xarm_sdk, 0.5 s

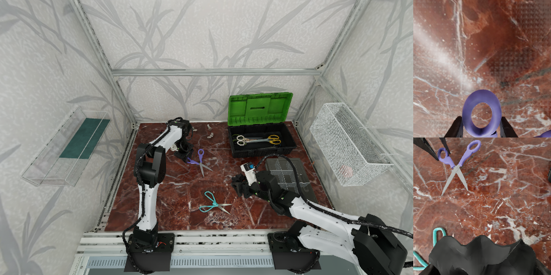R 240 -92 114, 60 56 -57, 53 -81 -25, 77. L 396 170 64, -7 -14 -99, 84 -54 1, 32. Camera -111 52 879, 63 1 -77, 0 -100 -1
right.set_servo_cartesian([239.9, -92.3, 114.3, -156.4, -51.7, 14.3])
right.set_gripper_position(704)
left.set_servo_cartesian([395.5, 170.0, 63.9, 179.3, 8.8, 57.1])
left.set_gripper_position(290)

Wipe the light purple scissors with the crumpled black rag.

right.set_servo_cartesian([255.1, -87.7, 148.1, -128.9, -62.5, -12.8])
right.set_gripper_position(331)
left.set_servo_cartesian([343.9, 89.6, 91.6, 180.6, 10.0, 66.0])
left.set_gripper_position(0)
